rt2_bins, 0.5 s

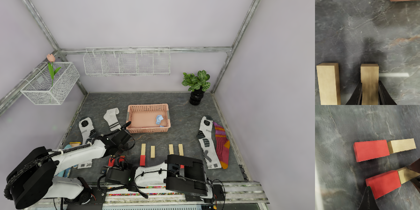R 119 147 19, 43 48 -76, 90 -24 36, 0. L 228 150 16, 30 -1 -95, -1 -100 0, 24. Camera -50 -63 790, 64 -1 -77, -2 -100 0

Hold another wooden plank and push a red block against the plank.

0 128 128 128 128 128 128 255 128 128 128 128 128 128 255
